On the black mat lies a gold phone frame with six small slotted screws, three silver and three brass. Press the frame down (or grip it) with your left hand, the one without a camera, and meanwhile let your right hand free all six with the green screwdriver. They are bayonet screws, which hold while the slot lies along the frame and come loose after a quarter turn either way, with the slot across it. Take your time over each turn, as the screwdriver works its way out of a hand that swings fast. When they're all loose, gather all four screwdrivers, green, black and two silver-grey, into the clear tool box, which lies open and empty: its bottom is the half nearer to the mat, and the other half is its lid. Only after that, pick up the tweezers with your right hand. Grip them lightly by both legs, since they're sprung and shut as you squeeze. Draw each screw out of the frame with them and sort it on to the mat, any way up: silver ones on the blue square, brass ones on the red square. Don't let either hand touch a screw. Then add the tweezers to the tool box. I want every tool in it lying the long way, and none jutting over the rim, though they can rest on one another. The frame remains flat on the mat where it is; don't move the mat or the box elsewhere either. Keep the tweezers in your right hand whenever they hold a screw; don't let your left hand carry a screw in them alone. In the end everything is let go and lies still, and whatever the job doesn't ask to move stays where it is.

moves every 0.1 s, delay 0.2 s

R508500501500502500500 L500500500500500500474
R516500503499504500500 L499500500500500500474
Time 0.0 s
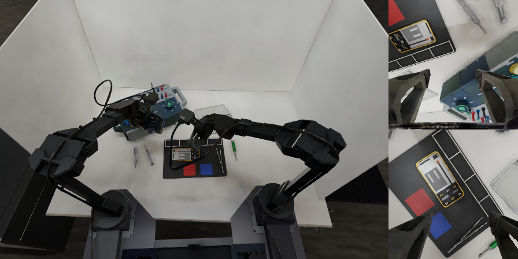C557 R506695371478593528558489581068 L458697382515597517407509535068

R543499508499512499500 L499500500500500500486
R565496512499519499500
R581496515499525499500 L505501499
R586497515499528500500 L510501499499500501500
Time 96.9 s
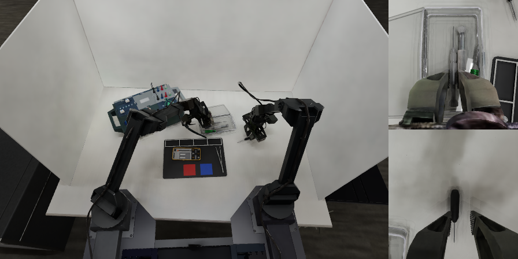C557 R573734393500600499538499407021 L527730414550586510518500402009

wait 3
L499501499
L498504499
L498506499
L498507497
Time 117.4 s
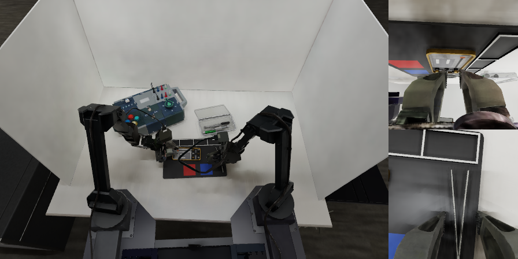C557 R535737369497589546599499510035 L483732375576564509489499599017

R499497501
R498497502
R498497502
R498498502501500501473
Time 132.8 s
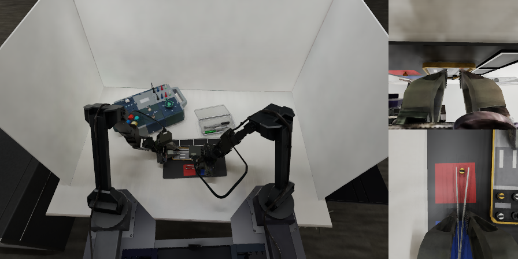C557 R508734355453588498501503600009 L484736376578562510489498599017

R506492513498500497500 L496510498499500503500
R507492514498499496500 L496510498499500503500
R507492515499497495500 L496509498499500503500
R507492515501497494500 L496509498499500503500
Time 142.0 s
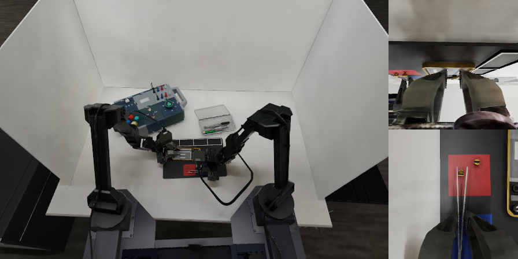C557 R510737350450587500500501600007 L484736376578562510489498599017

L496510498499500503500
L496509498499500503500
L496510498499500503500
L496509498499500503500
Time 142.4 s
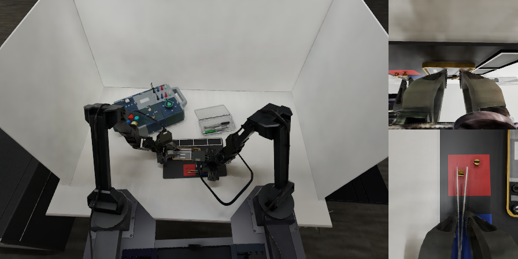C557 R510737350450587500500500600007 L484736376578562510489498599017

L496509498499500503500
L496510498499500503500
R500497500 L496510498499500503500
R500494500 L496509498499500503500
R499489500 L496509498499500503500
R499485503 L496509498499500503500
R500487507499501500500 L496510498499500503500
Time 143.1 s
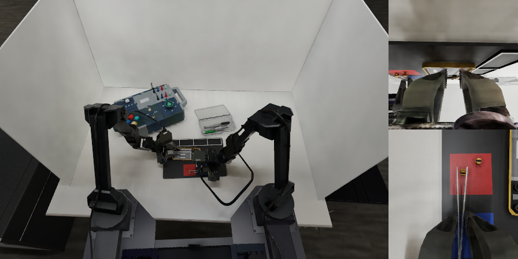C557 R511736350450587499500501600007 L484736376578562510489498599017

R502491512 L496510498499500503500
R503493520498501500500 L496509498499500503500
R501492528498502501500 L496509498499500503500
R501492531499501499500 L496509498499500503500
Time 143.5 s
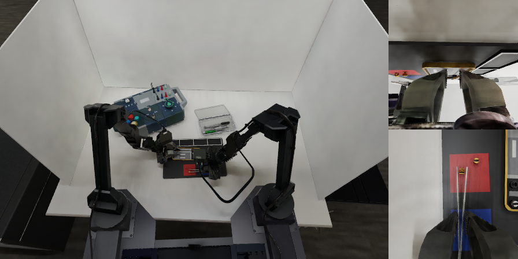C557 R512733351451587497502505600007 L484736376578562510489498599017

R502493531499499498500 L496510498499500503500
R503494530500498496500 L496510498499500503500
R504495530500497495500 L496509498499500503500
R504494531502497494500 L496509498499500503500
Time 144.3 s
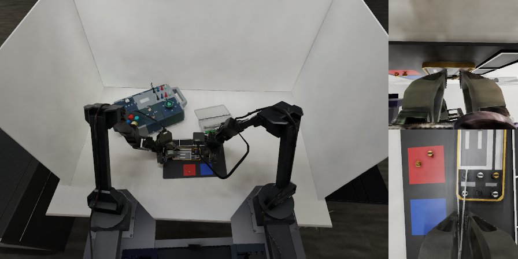C557 R515730367461592493503509600007 L484736376578562510489498599017

R502494528506497490500 L496509498499500503500
R500497521505497493500 L496509498499500503500
R496499515504497497500 L496510498499500503500
R495501510503498499500 L496510498499500503500
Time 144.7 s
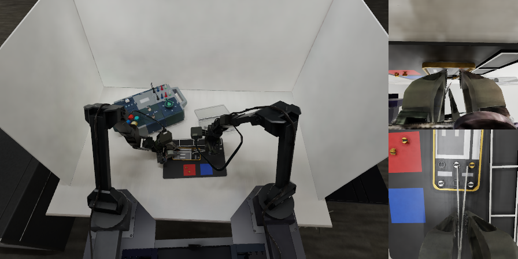C557 R518730375473596495502506600007 L484736376578562510489498599017

R494502508 L496509498499500503500
R494500507 L496510498499500503500
R493497508503500501500 L496509498499500503500
R493496508503500501500 L496510498499500503500
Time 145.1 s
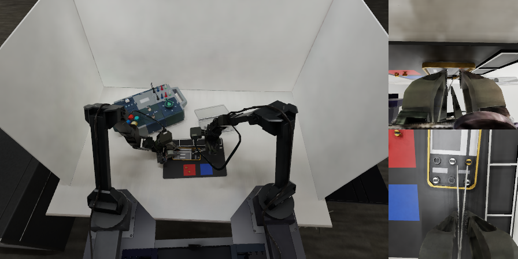C557 R518731376476597495500505600007 L484736376578562510489498599017

R493496508503500501500 L496510498499500503500
R493496507503500501500 L496510498499500503500
R493496507 L496509498499500503500
R494497506 L496510497499500503500
R495497504 L496509498499500503500
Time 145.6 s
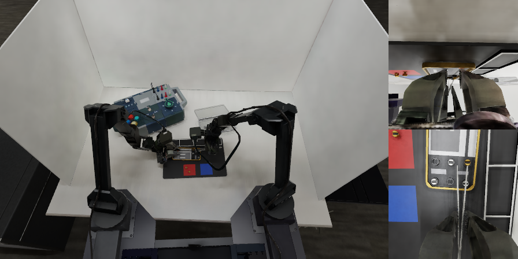C557 R518731377476597496500504600007 L484736376578562510489498599017

R496498502 L496509498499500503500
R497499501 L496509498499500503500
R497499500 L496510498499500503500
L496510498499500503500
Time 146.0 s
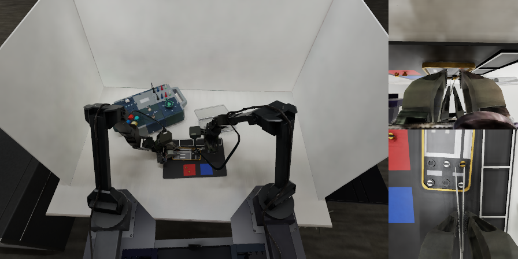C557 R517731378476597498500502600007 L484736376578562510489498599017

R502500501 L496509498499500503500
R504500501 L496509498499500503500
R504500501 L496509498499500503500
R503500500 L496509498499500503500
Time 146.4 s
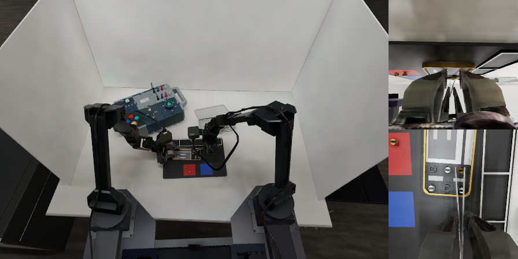C557 R516731378475597498499502600007 L484736376578562510489498599017

R503500501 L496509498499500503500
R502500501 L496509498499500503500
L496509498499500503500
L496509498499500503500
L496509498499500503500
L496509498499500503500
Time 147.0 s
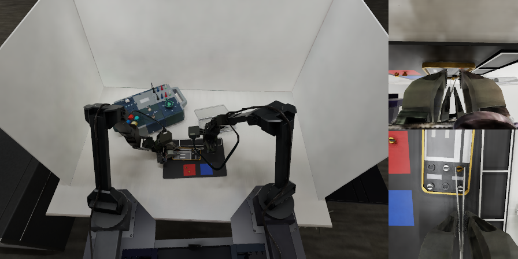C557 R516731378475597498500502600007 L484736376578562510489498599017

R499500499 L496509498499500503500
R499501499 L496509498499500503500
R498502499 L496509498499500503500
R498502499 L496509498499500503500
R499502499 L496509498499500503500
R499502499 L496509498499500503500
R499502499 L496509498499500503500
R499502499 L496509498499500503500
R499502498 L496509498499500503500
R499502499 L496510498499500503500
R499501499 L496510498499500503500
L496510498499500503500
L496509497499500503500
L496509498499500503500
R497500500 L496509498499500503500
R496501500 L496510498499500503500
R497500500 L496510498499500503500
L496509498499500503500
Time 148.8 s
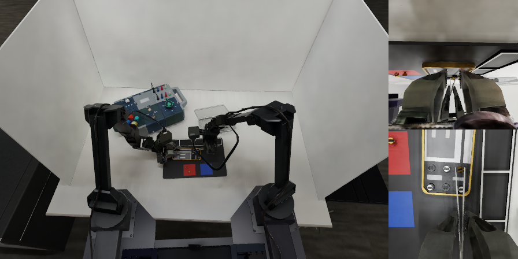C557 R516731378476597498500502600007 L484736376578562510489498599017

L496509498499500503500
L496509498499500503500
L496510498499500503500
L496510497499500503500
L496509498499500503500
L496509498499500503500
L496510498499500503500
R500500500499501501493 L496510498499500503500
R500500500500501500493 L496510497499500503500
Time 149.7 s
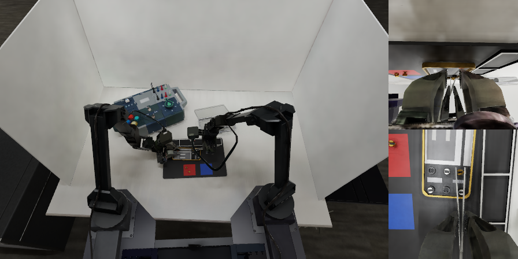C557 R515731378476597498500502600007 L484736376578562510489498599017

L496510497499500503500
L496510498499500503500
L496510498499500503500
L496509498499500503500
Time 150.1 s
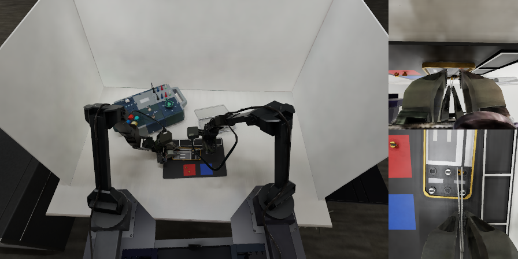C557 R515731378476597498500503600004 L484736376578562510489498599017

L496510497499500503500
L496509498499500503500
L496509498499500503500
L496509498499500503500
L496510498499500503500
L496510498499500503500
L496509497499500503500
L496510497499500503500
L496510497499500503500
L496510497499500503500
L496509497499500503500
L496510497499500503500
L496510497499500503500
L496509497499500503500
R501498500 L496509497499500503500
R501495500 L496510497499500503500
R501490500 L496509497499500503500
R500485500 L496510497499500503500
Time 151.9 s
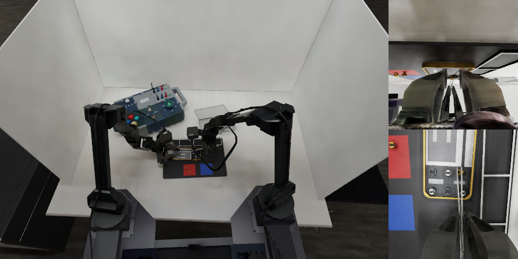C557 R515731378476597498500502600004 L484736376578562510489498599017

R499487497499500504497 L496509497499500503500
R499493493498500507497 L496509497499500503500
R500499486496501510497 L496509497499500503500
R500501482495502511497 L496510496499500503500
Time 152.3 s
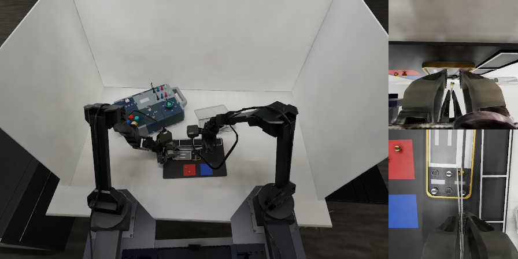C557 R514728378473596497500503600004 L484736376578562510489498599017

R500502479496503512497 L496510496499500503500
R499502478497503512497 L496510496499500503500
R499503478497504511497 L496510497499500503500
R499503478498504510497 L496509497499500503500
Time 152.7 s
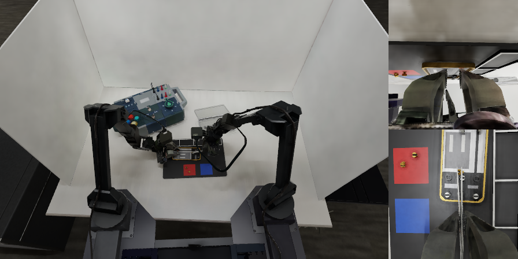C557 R514729372461592494501507600004 L484736376578562510489498599017

R499503478499504509497 L496509497499500503500
R499502477500504508497 L496509497499500503500
R500503477501504506497 L496510496499500503500
R500503477502503505497 L496509497499500503500
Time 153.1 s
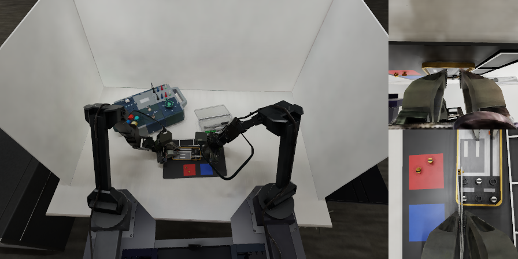C557 R513730366450586495503508600004 L484736376578562510489498599017

R499503476503502503497 L496509497499500503500
R497503475503501502497 L496509497499500503500
R498504478502500501497 L496509497499500503500
R499504481502499501497 L496509497499500503500
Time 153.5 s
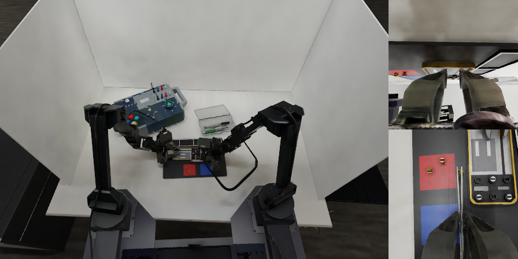C557 R514732360445584501506503600004 L484736376578562510489498599017

R500508486 L496510496499500503500
R500512490 L496509497499500503500
R500513490 L496509497499500503500
R500511490 L496510496499500503500
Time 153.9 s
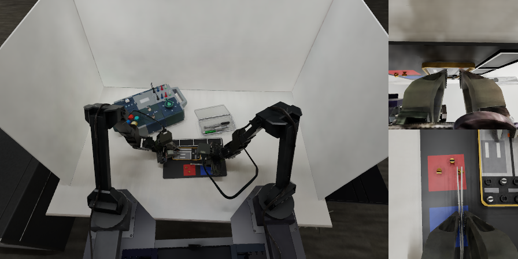C557 R513733357444583504506499600004 L484736376578562510489497599017

R500507491 L496510497499500503500
R500504492 L496509497499500503500
R499503492 L496509497499500503500
R499503492 L496509497499500503500
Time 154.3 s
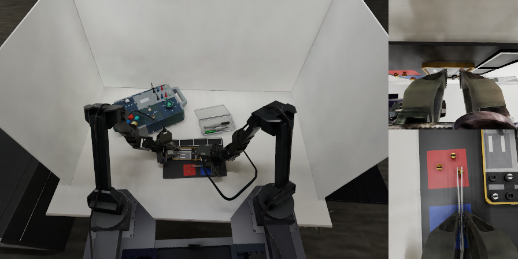C557 R513736357445583504507500600004 L484736376578562510489497599017

R499502492 L496509497499500503500
R499502492 L496509497499500503500
R500502492 L496510496498500503500
R501502493 L496509497499500503500
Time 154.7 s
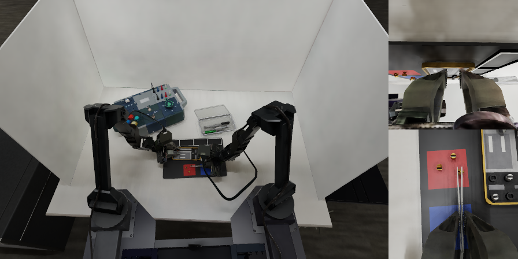C557 R513736357444583504507500600004 L484736376578562510489497599017

R501502495 L496509497499500503500
R501501497 L496509497499500503500
R501501498 L496509497499500503500
L496510497499500503500
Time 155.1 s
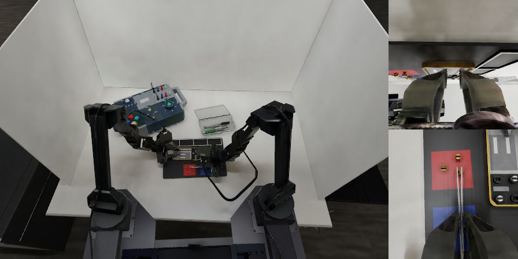C557 R513736355444583503505500600004 L484736376578562510489497599017

L496510496498500503500
L496509497499500503500
L496509497499500503500
R500500500500501499514 L496510497499500503500
R500500500500501499505 L496510496499500503500
L496510497499500503500
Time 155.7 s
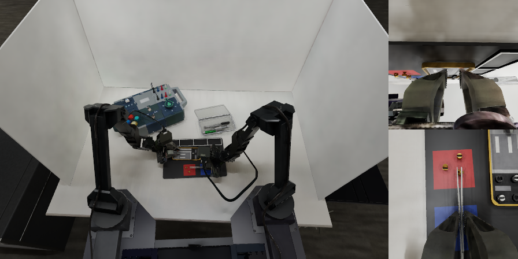C557 R513736355444583502505501600005 L484736376578562510489497599017

R499499502 L496509497499500503500
R500499502 L496510497499500503500
R500499502 L496510497499500503500
L496510497499500503500
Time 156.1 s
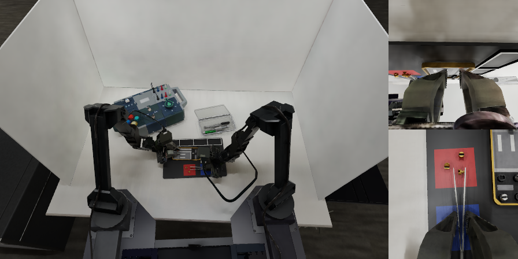C557 R513737354445584502505501600008 L484736376578562510489497599017

L496509497499500503500
L496509497499500503500
L496509497499500503500
L496509497499500503500
L496510496498500503500
L496510496498500503500
L496510497499500503500
L496510497499500503500
L496510497499500503500
R500497500 L496509497499500503500
R500493500 L496509497499500503500
R499488501 L496510497499500503500
R499486501 L496510497499500503500
R502489504499499500500 L496510497499500503500
R506493507497499498500 L496509497499500503500
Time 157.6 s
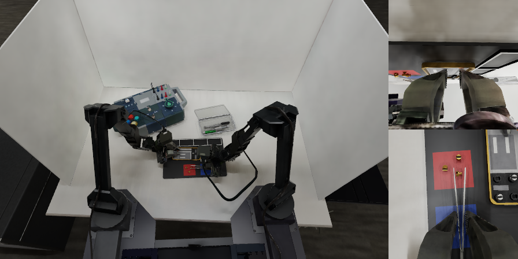C557 R513734355445584503507501600008 L484736376578562510489497599017

R509495512497500496500 L496509497499500503500
R508494519499499496500 L496510497499500503500
R509494520501498494500 L496510497499500503500
R509493522502498493500 L496510497499500503500
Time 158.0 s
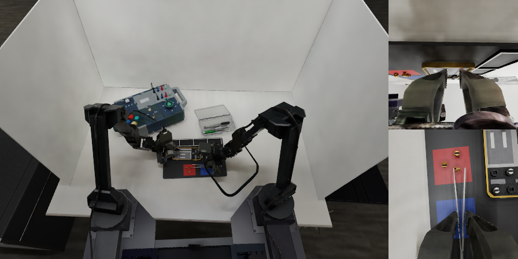C557 R516732356448586499508506599008 L484736376578562510489497599017

R509493522503498492500 L496509497499500503500
R509493522503497492500 L496509497499500503500
R509493522504497491500 L496510497499500503500
R509493522505497491500 L496510497499500503500
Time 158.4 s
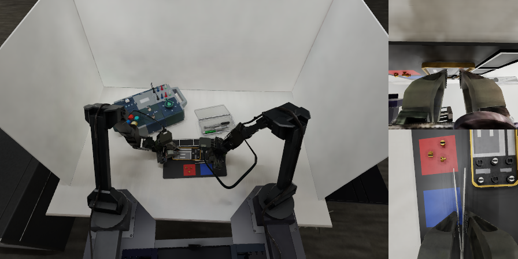C557 R520731361457590498509507599008 L484736376578562510489497599017

R505495518505497494500 L496510497499500503500
R501498514505497497500 L496509497499500503500
R499501510504499499500 L496509497499500503500
R498503508 L496510497499500503500
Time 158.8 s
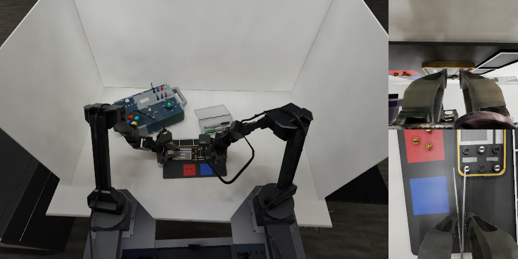C557 R523730365466594499507503600008 L484736376578562510489497599017

R497502506 L496510497499500503500
R498502504 L496510497499500503500
R498501504 L496509497499500503500
R497501503 L496509497499500503500
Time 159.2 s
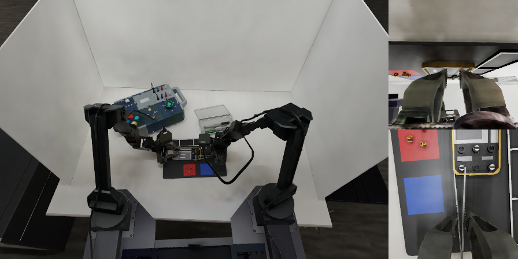C557 R523730367466594502508501600008 L484736376578562510489497599017

R497501503 L496510497499500503500
R498501503 L496510497499500503500
R498500504 L496510497499500503500
R498500502 L496509497499500503500
R498500502 L496509497499500503500
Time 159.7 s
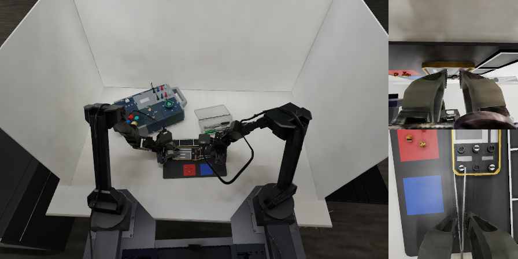C557 R523731367466594502507501600008 L484736376578562510489497599017

L496510497499500503500
L496510497499500503500
L496510497499500503500
L496510497499500503500
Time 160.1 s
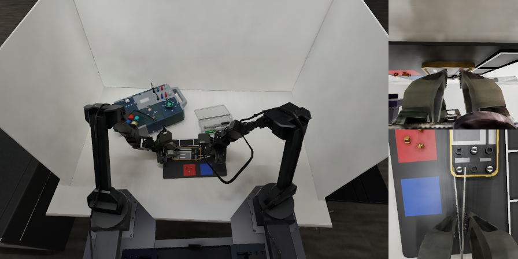C557 R523731368466594502507500600008 L484736376578562510489497599017

R500501500 L496510497499500503500
R499502500500499499500 L496509497499500503500
R499504500 L496509497499500503500
R499504500 L496509497499500503500
R500504500 L496510497499500503500
R500504501 L496510497499500503500
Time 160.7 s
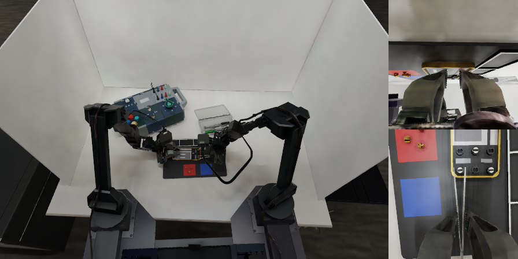C557 R522731368467594502506500600008 L484736376578562510489497599017

R500503500 L496510497499500503500
L496509497499500503500
L496509497499500503500
L496509497499500503500
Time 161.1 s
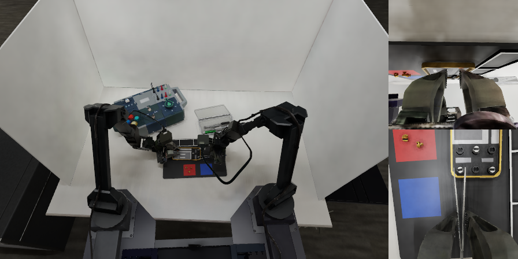C557 R522733368467594502506500600008 L484736376578562510489497599017

L496509497499500503500
L496509497499500503500
L496509497499500503500
L496510496498500503500
R500500500500500499492 L496509497499500503500
R500501499500500499492 L496509497499500503500
R500500500500501500495 L496509497499500503500
R500500500500500500495 L496509497499500503500
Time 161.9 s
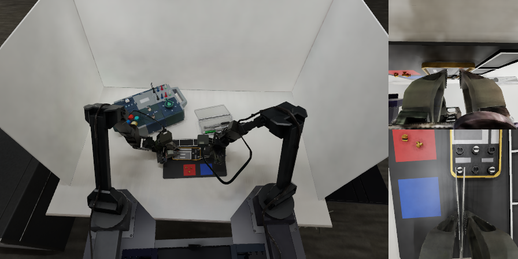C557 R522733368467594502506500600006 L484736376578562510489497599017

R500500500500500500495 L496510496498500503500
R500498500 L496509497499500503500
R500495500 L496509497499500503500
R500490500 L496509497499500503500
R500484500 L496509497499500503500
R501487499500500502496 L496509497499500503500
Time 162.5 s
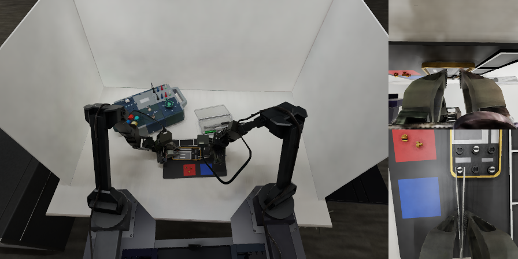C557 R522732368467595502506501600005 L484736376578562510489497599017

R502492496499499503496 L496509497499500503500
R504498492498499506496 L496509497499500503500
R507500489497500508496 L496510496498500503500
R509502488497502509496 L496510497499500503500
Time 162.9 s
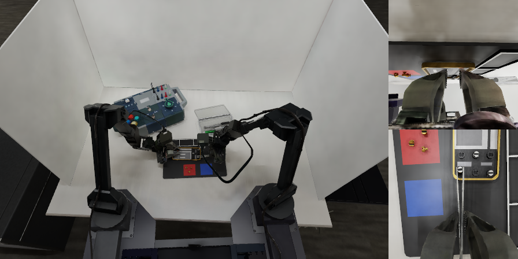C557 R522729367465594500504501600005 L484736376578562510489497599017

R509502487497503509496 L496510497499500503500
R509504484497503508496 L496510497499500503500
R508505484497503508496 L496509497499500503500
R508505484498504508496 L496509497499500503500
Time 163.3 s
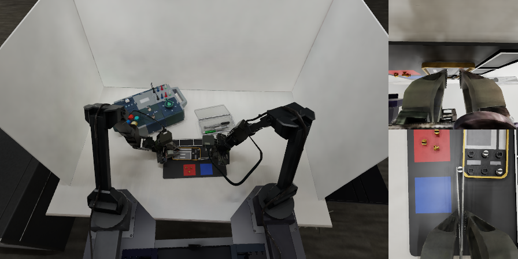C557 R524730364456590498502503600005 L484736376578562510489497599017

R509505484499504508496 L496510497499500503500
R509505484500504507496 L496510497499500503500
R508505484500505506496 L496510497499500503500
R507505485500504504496 L496509497499500503500
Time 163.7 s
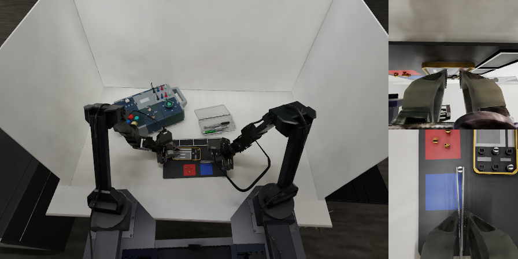C557 R526731359447585499502502600005 L484736376578562510489497599017

R506505487500504503496 L496509497499500503500
R505509491499503502496 L496509497499500503500
R504513493498502501496 L496510497499500503500
R503512494 L496510497499500503500
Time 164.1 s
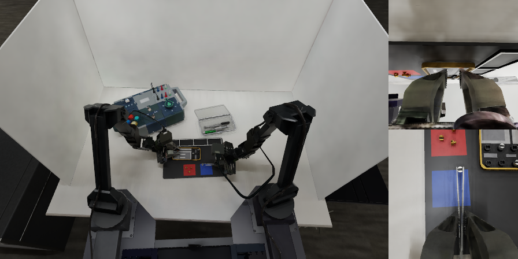C557 R527733357443582503504499600005 L484736376578562510489497599017

R502509494 L496510497499500503500
R502505496 L496509497499500503500
R501502497 L496509497499500503500
R501500497 L496510497499500503500
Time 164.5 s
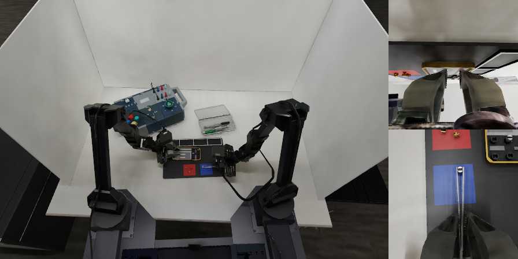C557 R528736355443582503505500600005 L484736376578562510489497599017

R501500497 L496510497499500503500
R501500497 L496510497499500503500
R501500497 L496509497499500503500
R502500497 L496509497499500503500
R502500497 L496510497499500503500
R501501498 L496510497499500503500
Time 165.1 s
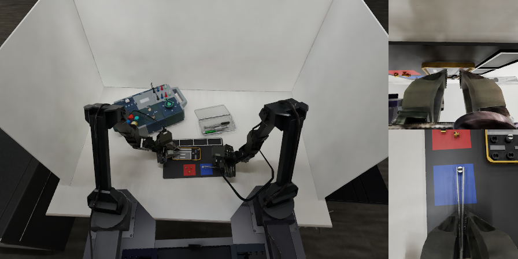C557 R527736355443582503506501600005 L484736376578562510489497599017

R501500498 L496510497499500503500
L496509497499500503500
L496509497499500503500
L496510497499500503500
L496510497499500503500
R500500500500500500514 L496510497499500503500
L496509497499500503500
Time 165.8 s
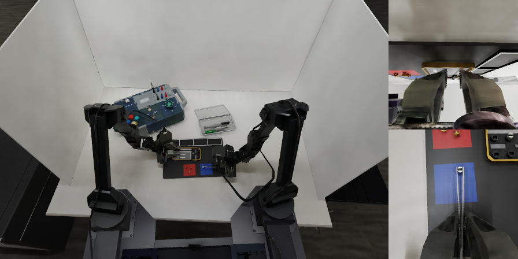C557 R528736355443582502506501600005 L484736376578562510489497599017

L496509497499500503500
R500500500500500500491 L496510497499500503500
R500500501500500500490 L496510497499500503500
L496510497499500503500
